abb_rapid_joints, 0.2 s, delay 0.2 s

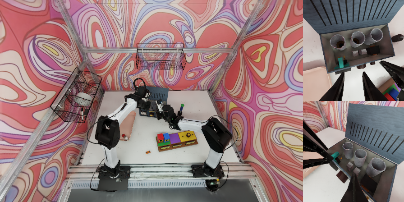R joints 41 105 60 19 10 5, 409 13 137, 78 45 -43, 50 -87 -1, 0. L joints -25 107 92 -45 4 -6, 421 98 156, 41 -27 -87, -36 -93 11, 35. Camera -121 64 886, 64 -1 -77, -1 -100 0
T_ROB_R: MoveAbsJ [41.5,105.1,59.5,19.2,9.8,4.9], vmax, fine, tool0;
T_ROB_R: g_MoveTo 0.0;
T_ROB_L: MoveAbsJ [-24.7,106.7,91.5,-45.1,4.0,-5.9], vmax, fine, tool0;
T_ROB_L: g_MoveTo 34.7;

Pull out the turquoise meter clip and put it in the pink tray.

T_ROB_R: MoveAbsJ [41.5,105.0,59.3,19.1,10.0,4.8], vmax, fine, tool0;
T_ROB_L: MoveAbsJ [-23.7,119.6,112.2,-61.9,-3.7,-11.8], vmax, fine, tool0;
T_ROB_L: g_MoveTo 28.9;
